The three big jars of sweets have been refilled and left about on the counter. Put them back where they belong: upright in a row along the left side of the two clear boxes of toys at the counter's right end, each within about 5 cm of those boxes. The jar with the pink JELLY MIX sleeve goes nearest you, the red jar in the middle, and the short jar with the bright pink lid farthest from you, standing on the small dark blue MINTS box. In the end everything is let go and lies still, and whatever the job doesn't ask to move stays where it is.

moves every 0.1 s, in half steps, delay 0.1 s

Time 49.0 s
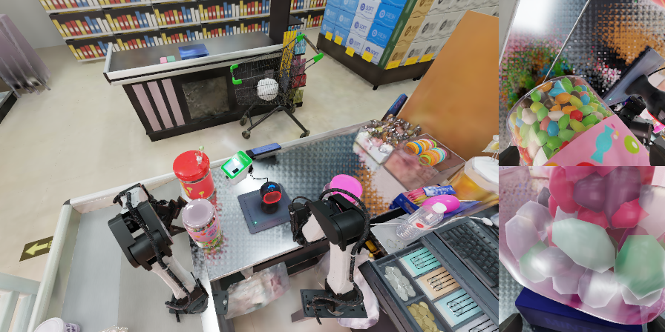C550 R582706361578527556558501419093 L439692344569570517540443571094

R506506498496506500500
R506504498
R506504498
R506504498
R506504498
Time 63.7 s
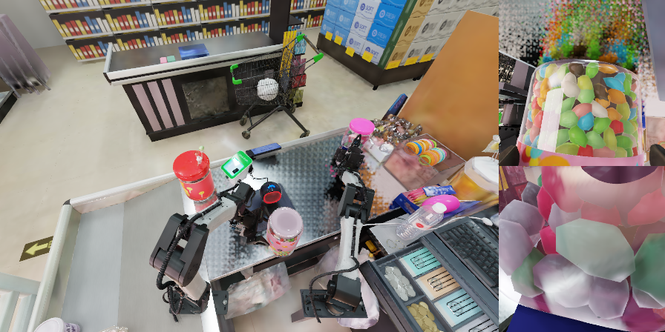C550 R637708452541529586590501457093 L519694330572567480519509598094

R471474441 L460472508
R465454438 L450470502
R461434440504496498500 L444470489494504502500
R468428460508494496500 L455478476490506502500
R459408468508494492500 L449478474492504504500
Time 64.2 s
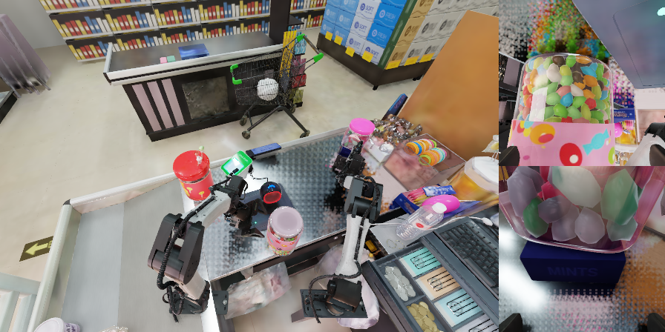C550 R633710437540537584590501456093 L512689337572567485517504598094

R449390470509496488500 L441476475492502506500
R441378467507496486500 L433474481494500506500
R433366475503496480500 L423476484500498510500
R417360484497494476500 L417482480501498514500
R405368483491494474500 L409484480503498516500
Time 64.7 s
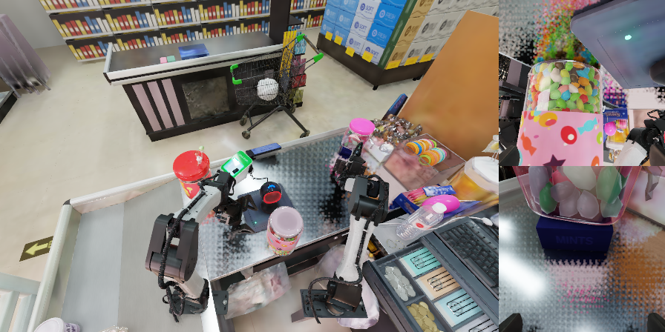C550 R627704428541541581590497457093 L503687340572568487514504599094

R421388486493496478500 L427484477503500516500
R427404477489496477500 L429484475503500514500
R432416467485496479500 L429484473503500516500
R422418456479496477500 L419482476503498516500
R431414469487494479500 L433482475503500514500
